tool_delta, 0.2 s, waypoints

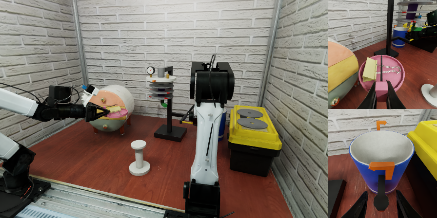R 219 336 793, 42 42 80, 89 0 -46, 45. L -260 265 741, 83 20 53, 54 1 -84, 14. Camera 462, 0 32 95, 100 0 0

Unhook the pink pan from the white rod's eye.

R500500500500500500501 L477488482501495498486
